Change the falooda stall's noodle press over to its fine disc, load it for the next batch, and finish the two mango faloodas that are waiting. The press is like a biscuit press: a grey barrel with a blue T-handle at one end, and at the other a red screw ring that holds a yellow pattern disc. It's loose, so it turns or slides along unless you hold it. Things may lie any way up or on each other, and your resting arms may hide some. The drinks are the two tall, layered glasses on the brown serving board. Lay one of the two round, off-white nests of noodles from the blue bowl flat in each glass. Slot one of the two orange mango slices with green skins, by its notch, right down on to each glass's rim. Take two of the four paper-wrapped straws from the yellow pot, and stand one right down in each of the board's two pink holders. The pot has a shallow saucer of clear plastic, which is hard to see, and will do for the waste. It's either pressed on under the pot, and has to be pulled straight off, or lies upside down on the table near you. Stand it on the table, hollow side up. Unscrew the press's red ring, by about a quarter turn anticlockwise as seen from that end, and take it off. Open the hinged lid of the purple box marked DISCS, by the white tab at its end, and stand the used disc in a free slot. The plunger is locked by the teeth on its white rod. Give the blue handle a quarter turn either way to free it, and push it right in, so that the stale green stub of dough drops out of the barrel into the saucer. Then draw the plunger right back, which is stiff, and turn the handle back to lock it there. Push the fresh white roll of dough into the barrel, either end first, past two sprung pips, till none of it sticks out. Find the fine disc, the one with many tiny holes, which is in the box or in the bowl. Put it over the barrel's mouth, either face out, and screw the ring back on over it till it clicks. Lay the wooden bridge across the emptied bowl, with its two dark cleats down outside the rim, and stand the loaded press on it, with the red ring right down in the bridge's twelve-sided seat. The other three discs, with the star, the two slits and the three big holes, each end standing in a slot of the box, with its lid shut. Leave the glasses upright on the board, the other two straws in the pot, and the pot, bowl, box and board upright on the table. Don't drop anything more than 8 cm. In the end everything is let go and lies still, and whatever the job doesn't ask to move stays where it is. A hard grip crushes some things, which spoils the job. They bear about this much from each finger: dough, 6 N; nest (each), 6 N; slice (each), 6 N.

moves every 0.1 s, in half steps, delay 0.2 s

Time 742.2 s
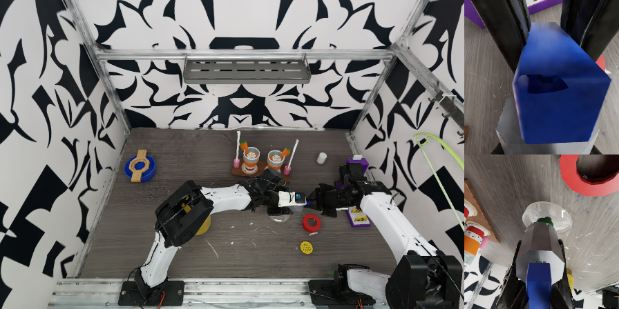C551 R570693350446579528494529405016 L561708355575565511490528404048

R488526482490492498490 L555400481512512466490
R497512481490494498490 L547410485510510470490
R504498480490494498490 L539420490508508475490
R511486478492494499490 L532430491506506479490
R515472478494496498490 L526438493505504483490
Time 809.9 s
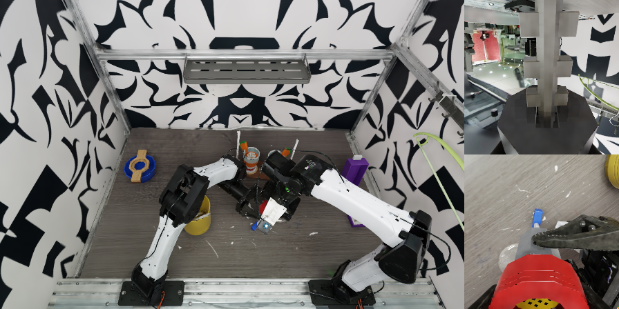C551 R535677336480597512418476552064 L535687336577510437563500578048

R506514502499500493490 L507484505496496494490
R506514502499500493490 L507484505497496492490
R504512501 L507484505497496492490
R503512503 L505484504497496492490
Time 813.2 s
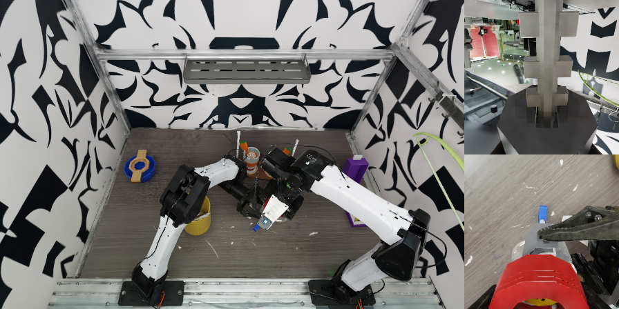C551 R538675336484598510422482559064 L536685336578507438562500578048

hold
R499506497
R499506497
R500506496
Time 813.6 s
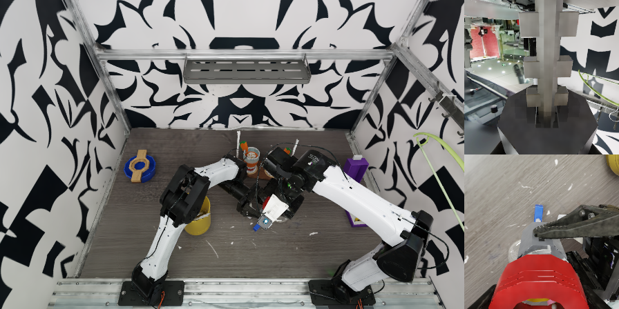C551 R538674336483598512422479559064 L536685336578507438563500578048

R500506496
R500504496
hold
hold
hold
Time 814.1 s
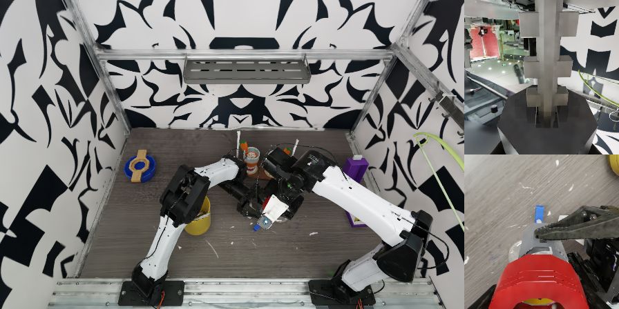C551 R538674336483598511422479559064 L536685336578507438563500578048

R498502499
R496504499498498499490
R496504500498496499490
R496506500
R496508500496496499490
R495512502497496497490
R497514503495494496490
R497516503496494494490
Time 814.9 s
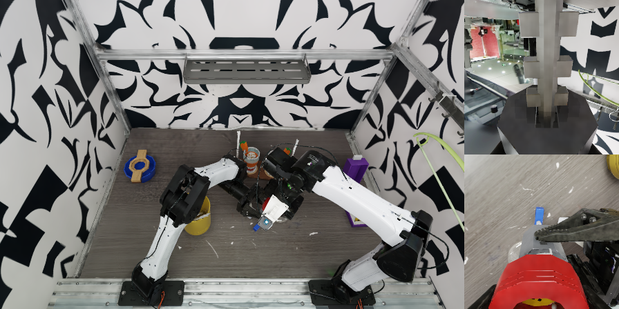C551 R537674336482598510421479558064 L536685336578507438563500578048

R493516506497496497490
R493516508497496497490
R493516506499496497490
R492516503501496498490
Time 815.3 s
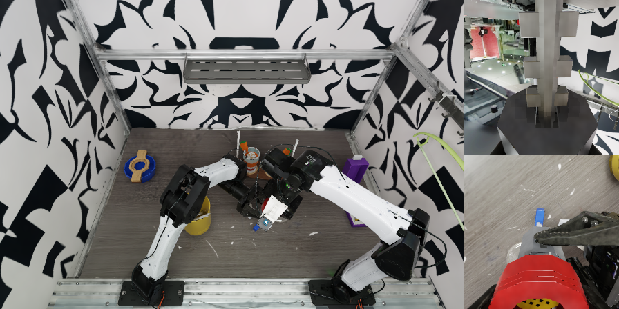C551 R537675336483598509419480556064 L536685336578507438563500578048

R495516502
R497514503504498500490
R499512502
R502508501
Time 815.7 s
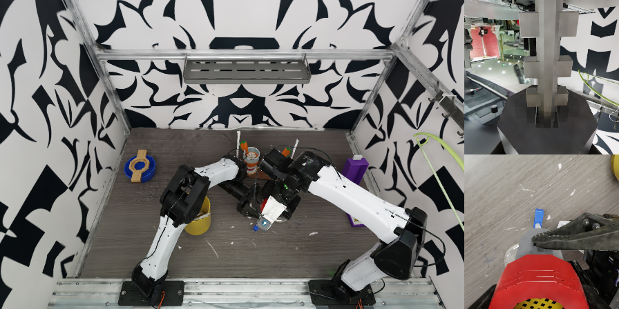C551 R536678337483598509419480555064 L536685336578507438563500578048

R503504499 L502496501
R503504499
R503504499
R503504499
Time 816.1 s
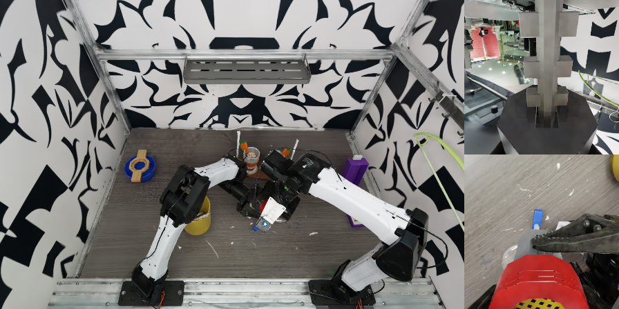C551 R536678337481598510419479555064 L536685336578507438563500578048

R503504499
R503504499
R503504499 L502496501
R503502499 L502496501
R504502500 L502496501
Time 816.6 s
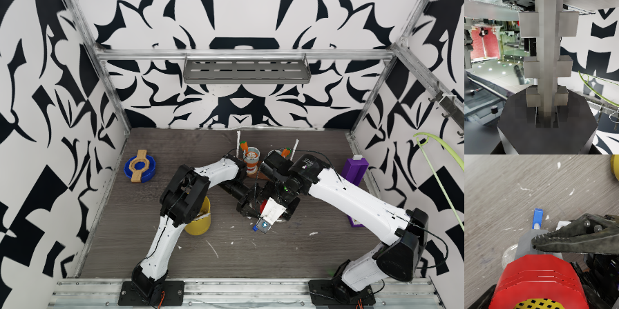C551 R536679337482598511419479554064 L536685336578508437563500578048

L502496501
R503502499495528502490 L501496503
R503500499489558506490 L502496501
R503500499485576509490 L502496501
R503500499483582510490 L502494501
R501498498483584510490 L503494503
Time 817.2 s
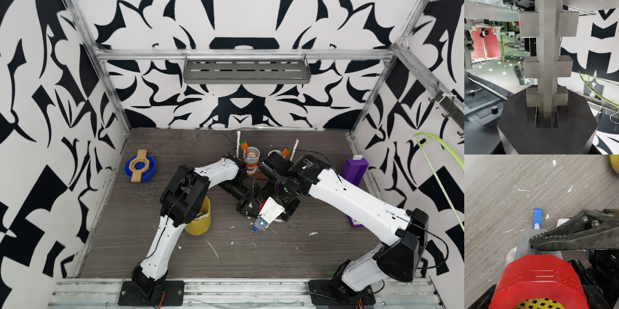C551 R536679337482598512427479564064 L536685336577508437563500578048

R501498498483584510490 L503494503
R501498496483584510490 L503494503
R501498496485584511490 L503494503
R501498496485582511490 L502494501
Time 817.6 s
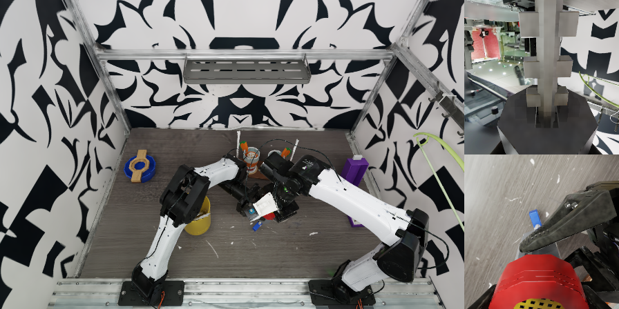C551 R536679336482598512457481588064 L536685336577508437563500578048

R501498496485582511490 L502496501
R503498499485582511490 L503494503
R503496499485582511490 L503494503
R503496499485580511490 L505492504498496495490
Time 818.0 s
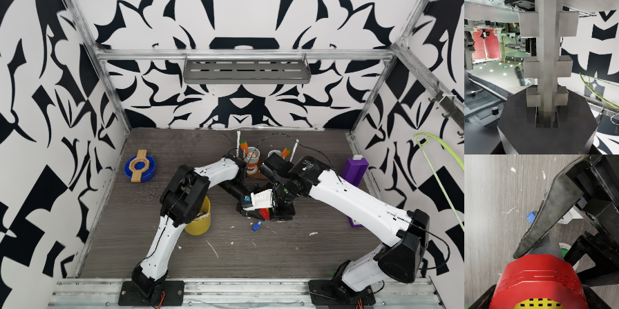C551 R536679336482598512492487599064 L536686335577509437563500577048

R503494499485580511490 L504492506498496495490
R503494499485580511490 L504492506499496493490
R503494499485580511490 L502492505498496495490
R501492498487576512490 L502490505499496493490
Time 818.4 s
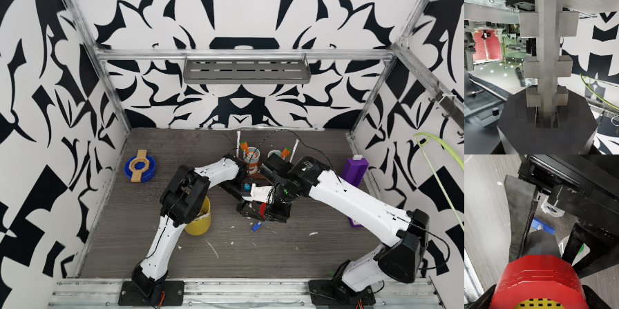C551 R536679336483598512528493596064 L536686335577510437564500577048

R500492500487572510490 L502490505498496495490
R500490500490560509490 L500488504496496494490
R500490500492548510490 L500488504497496492490
R501490498493532506490 L500488504499496493490
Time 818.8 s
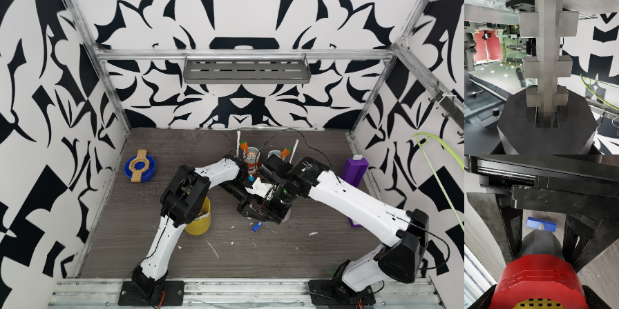C551 R536680336483598512556499583064 L537686335576510436564500577048

R501490498496524505490 L500488504499496493490
R501486498496516505490 L500488506497496492490
R503482499499510504490 L501488507499496493490
R504480500499508504490 L501488507499494493490
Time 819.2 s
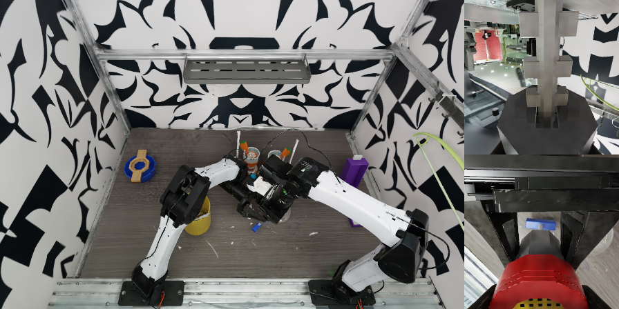C551 R536680336484598512563501578064 L536686335576510436564501577048

R504476501499506504490 L503488508497494492490
R504476501500506504490 L503488508497494492490
R504478501500506504490 L504488510499496493490
R506478502500506504490 L504488510499496493490
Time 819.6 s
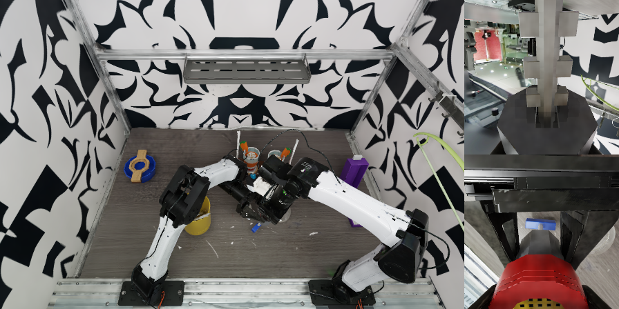C551 R535680335483598511563502578064 L536686334576510436564501577048

R506478502500506504490 L504488510499496493490
R506478502500506504490 L504488510499496493490
R506478502500506504490 L505488509499496493490
R506478502500506504490 L505488509499496493490
R504480501499506504490 L503490508499496493490
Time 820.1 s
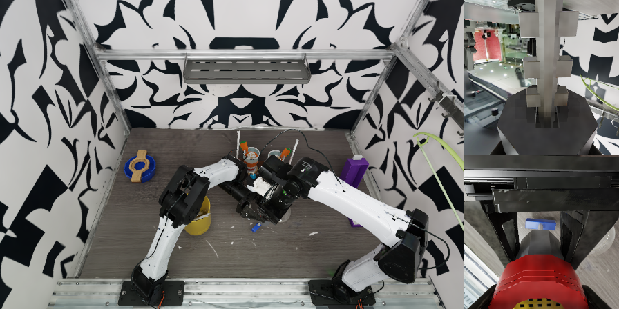C551 R535679335483598512563501578064 L536686335577510436564501577048

R504482501499506504490 L503492508499496493490
R504482501499506504490 L503494508499496493490
R504486501499506504490 L503496508499496493490
R502486501499506504490 L503496508499496493490
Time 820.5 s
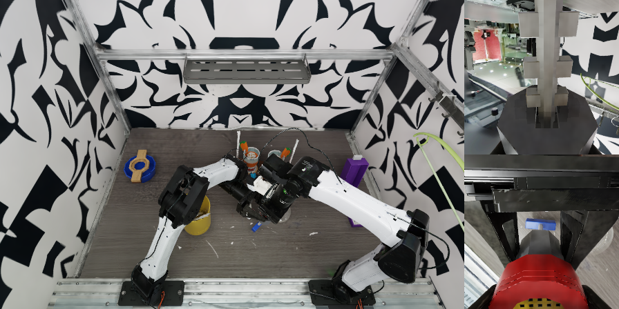C551 R535679335483598512563501578064 L536685335577510437564501577048

R503486499499506504515 L503496508499496493490
R503486499499506504515 L503496508499496493490
R500488500499506504511 L503496503498498495490
R494492504 L508496486492502499490
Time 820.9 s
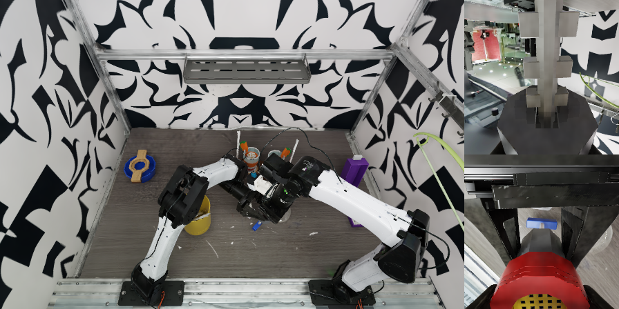C551 R536678335484598511564502577072 L536685337578509438562498578048

R491498505 L510496476488504502490
R493500506 L509496478488504502490
R499502502500498500500 L506496485488502504490
R504504495499498497500 L502496494490500503490
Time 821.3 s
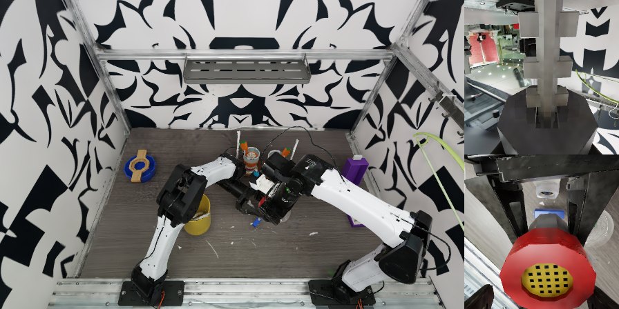C551 R537677335484598510566503575077 L536685338579509439561495579048

R513488490498498495500 L502496501493498501490
R519474484496498494500 L503498503
R518446488499498497500 L502498505
R514430493501496498500 L502498505
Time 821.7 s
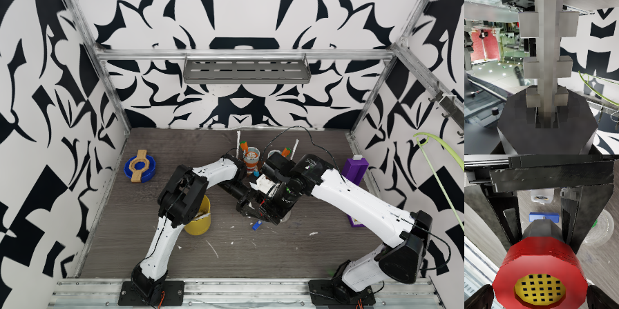C551 R537676334484598510566503575077 L536685336578509438562499578048

R513416527509504506500 L502506505506500496490
R514416557513512510500 L502514505516502493490
R533456600509524506487 L478506532539498490490
R548492623504532500487 L453500557562492486490
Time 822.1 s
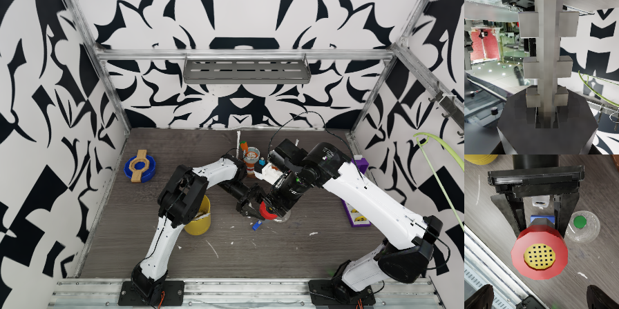C551 R538661336478596516568503574077 L536685336578509438562499578048

R565518634500536496477 L424490582585486487490
R569522633500534496484 L404482595604482492490
R578518628503532497477 L396480598619482505490
R585514627507530499484 L395494596624480518490
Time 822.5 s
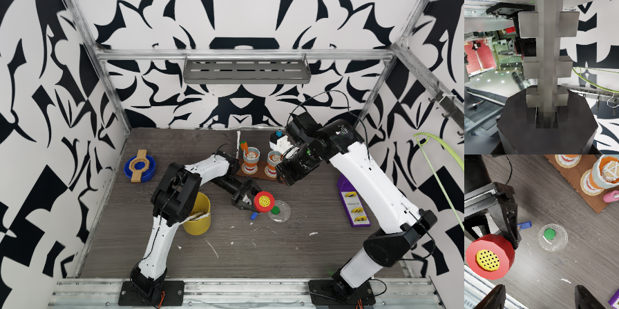C551 R548656356480595524582503557053 L530683345584510447554479581048

R595516618507530499478 L391508600624476530490
R602518616507530499485 L385518609622470539490
R610520607507528499481 L376518620625464548490
R615522600507528499488 L371514627625460555490
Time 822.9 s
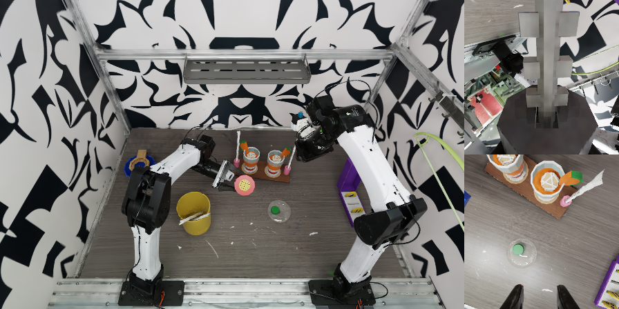C551 R564657375486594530593502537024 L515673358592523468539440570048

R623524591507526499486 L367516632626456562490
R627524586508526497492 L362518639626454568490
R634528575506526496500 L355526640623450573490
R637532568506526496500 L349526644622446577490
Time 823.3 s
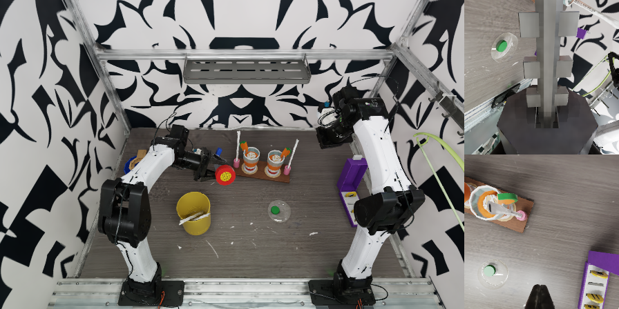C551 R586659389493593536599501517000 L497672370591541500537417543048

R633544556501524496500 L342530641620442583490
R628552547499522497500 L336524639618438586490
R605560538496516499500 L327516629614434591490
R585562530494512500500 L318502619613430593490
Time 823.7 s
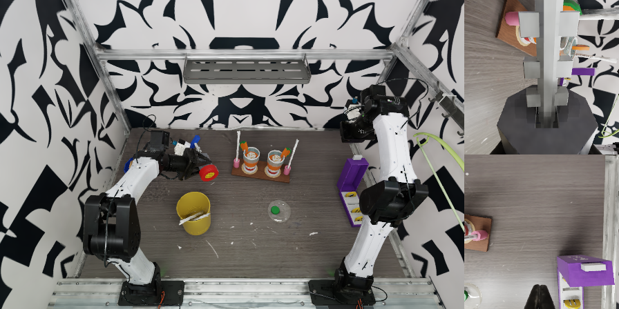C551 R609662397501592538600500498000 L481680379579552533550415515048

R558554523494506500500 L306478612610424596490
R542546519496504500500 L298452606607420597490
R525532519 L287424606605414598490
R513524516 L278404600602408599490
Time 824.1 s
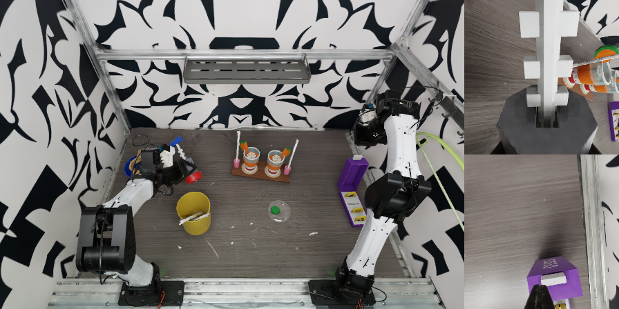C551 R623669399504594534599500488000 L464693385554556563573431499048

R505524515 L269390597594402598490
R502524516 L262384592588396598490
R503524514 L260390582577392592490
R501524513 L263394564570388584490
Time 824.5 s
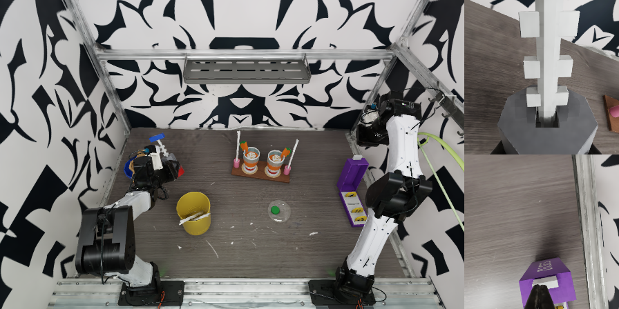C551 R625670400505594535599500486000 L443694394519545587592461500048

R502522512 L286402543562396570490
R501516509 L309400531560404559490
R499510504 L348412514555420546490
R497504501 L376432502549432535490
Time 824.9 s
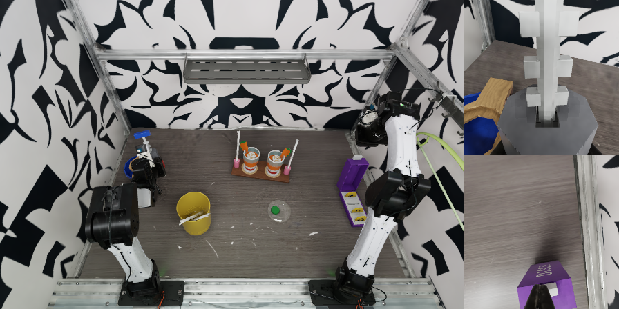C551 R626672401504594535599500487000 L422699404483532593597490521048

R498502499 L398444491541442527490
L406460486532446522490
L412460482525448519490
L414458478522448515490
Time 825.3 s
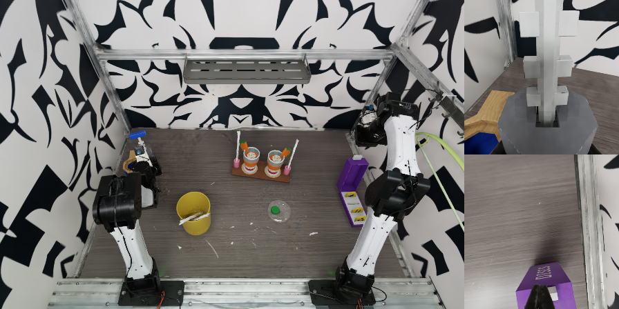C551 R626672401504594534599500488000 L415700408472520594596497529048

L415456476518448514490
L417458475516448513490
L417458475516448513490
L417458475516448513490
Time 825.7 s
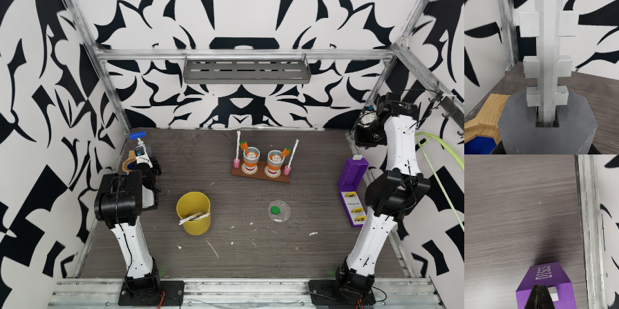C551 R626673401504594534599500488000 L415700408471517594595497530048

L421458477516450513490
L427458477517454511490
L435458480516458509490
L447458483517464507490
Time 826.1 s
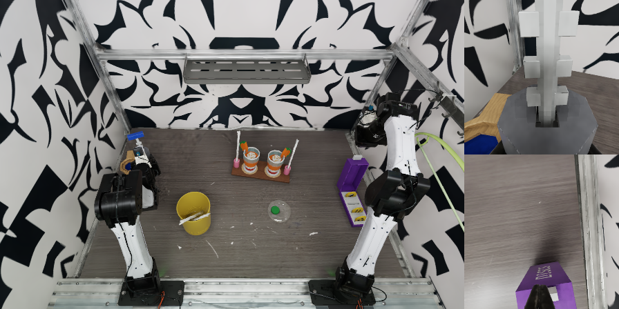C551 R626673401504594534599500488000 L412701407466517593594499535048

L455460484515468506490
L462466487513474505490
L468478487507478503490
L477488488504482501490
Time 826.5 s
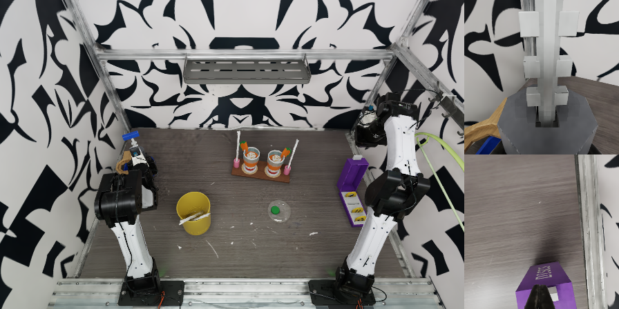C551 R626673401504594534599500488000 L408698407458512590591500542048

L482496491500486500490
L490498494500492500490
L495500496
hold
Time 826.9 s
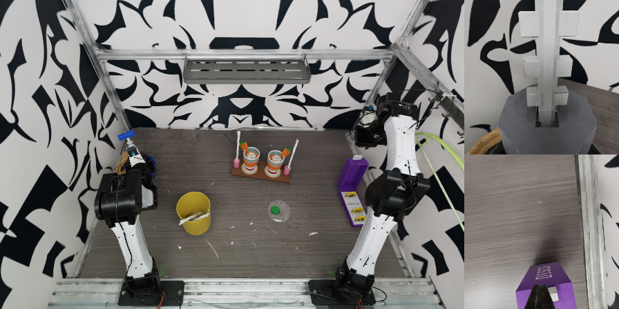C551 R626673401504594534599500488000 L405695405451508587587500549048

hold
hold
hold
hold
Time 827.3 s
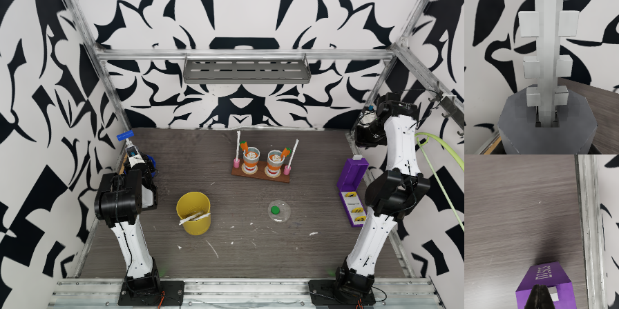C551 R626673401504594534599500488000 L404695405450508586586500551048

L502502501501498498490
L502504501501494498490
L500506500501492498490
L499508502500492500490
L502510505501492498490
L506514507
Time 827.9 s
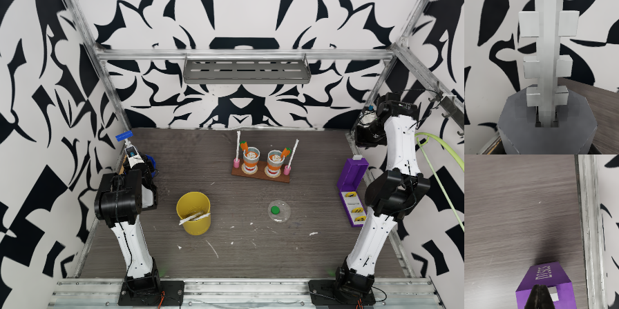C551 R626673401504594534599500488000 L403695405447508585585501553048

L508514507
L507512505
L507516505
L507524505
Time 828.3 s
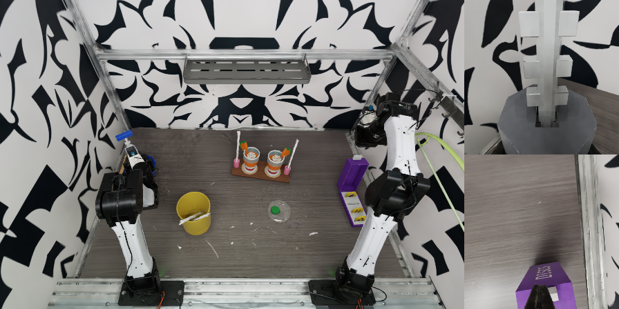C551 R626673401504594534599500488000 L403695405445507583584500555048

L507532505
L507540505
L507532505
L507520505
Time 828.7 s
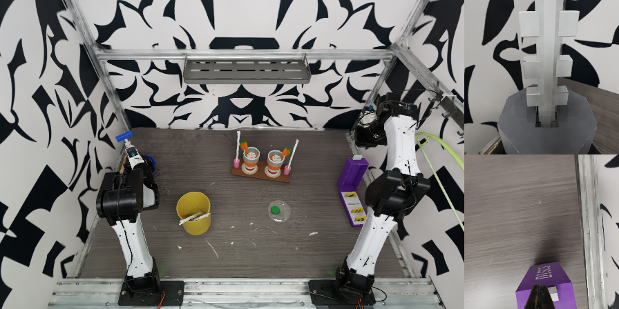C551 R626673401504594534599500488000 L403697405445507583583501555048

L507510503
L507508503
L507510503
L507512503
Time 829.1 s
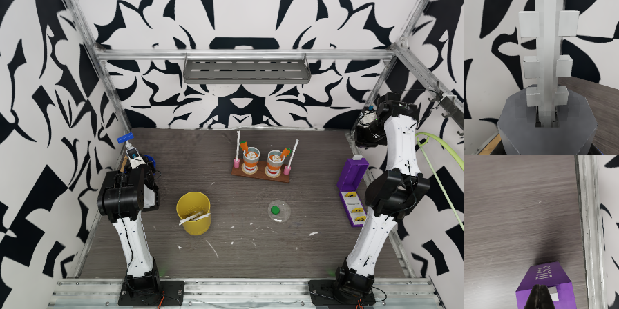C551 R626673401504594534599500488000 L403698405445508583583501555048

L506510502
L502506501
hold
hold
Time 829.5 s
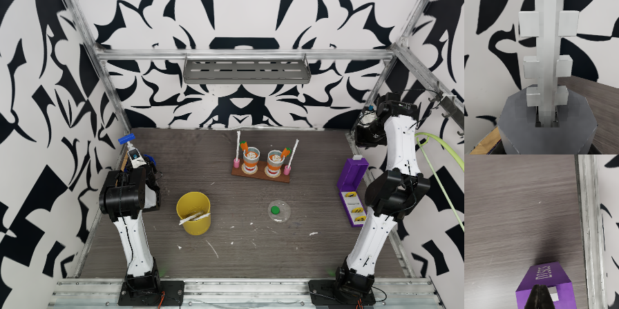C551 R626673401504594534599500488000 L404700405445508583583500555048

hold
L502488501496502500490
L504476501492502499490
L518452509496510500490
L535424516502518501490
L572428531506534502490
L601452543504546501490
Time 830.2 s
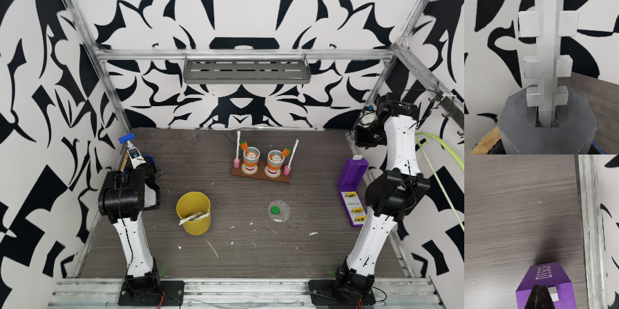C551 R626673401504594534599500488000 L404699406445511583584501555048

L623484547497554503490
L629500548495558502490
L629500548497558503490
L627500549498558506490
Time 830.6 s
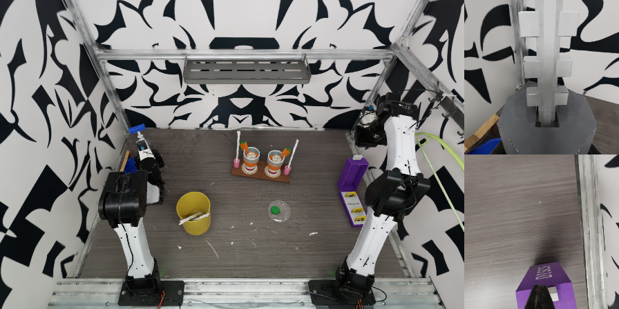C551 R626673401504594534599500488000 L418691412462507592593498538048

L619510548500554506490
L613516546501550507490
L584536532501538507490
L559546519502528505490
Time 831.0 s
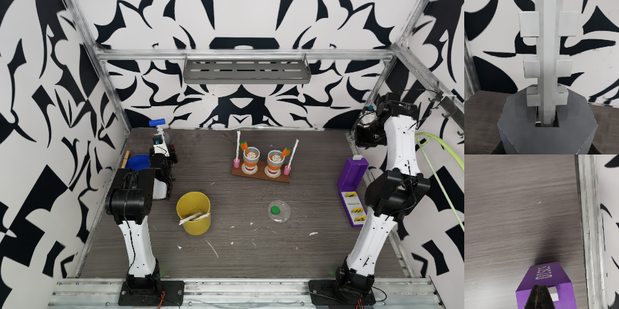C551 R626673401504594534599500488000 L436691420487505599599497513048

L531566508500518504490
L517576505500510504490
L512562503500508504490
L509542499502506505490
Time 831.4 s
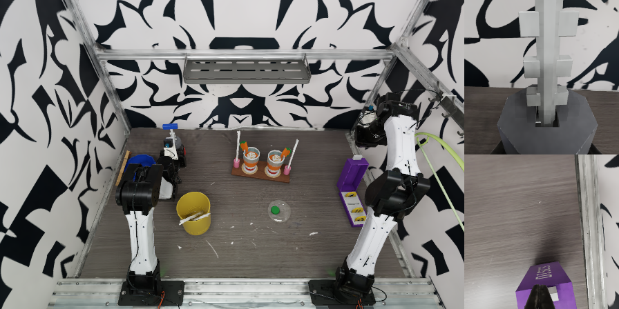C551 R626673401504594534599500488000 L444702424499508600600498501048

L508516501505506504490
L509504504507506503490
L508502501505506504490
L509504499503506503490
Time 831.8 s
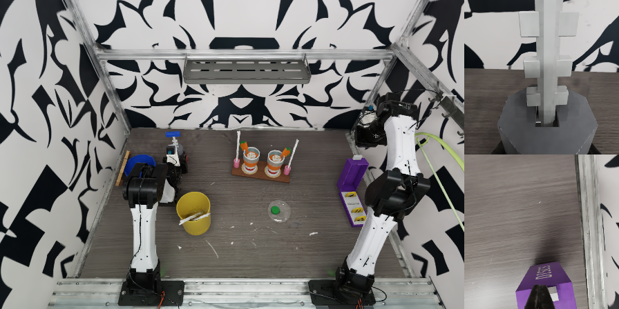C551 R626673401504594534599500488000 L444712423500510599600498501048

L507502499500506504490
L507502499500506504490
L507502499500506504490
L509502499500506504490
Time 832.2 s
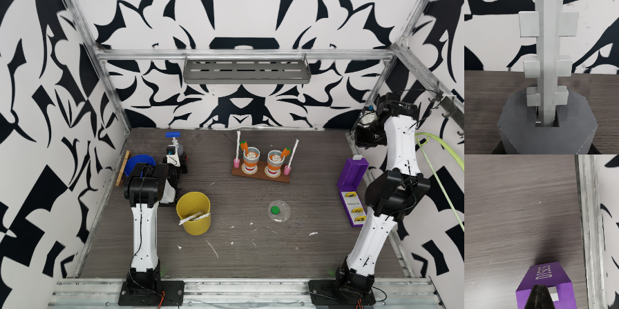C551 R626673401504594534599500488000 L444712424500509600600498501048

L507502499
L505502498
hold
hold
